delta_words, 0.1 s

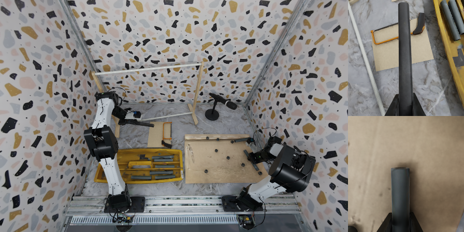R 504 878 380, -9 96 27, 96 1 29, 18. L -224 705 529, 56 82 7, -17 19 -97, 14. Camera 894, 1 77 64, 100 -1 0

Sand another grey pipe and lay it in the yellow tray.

R left 2 up 42 near 1 tipleft 1 close 18 L right 0 tipaway 0 close 14
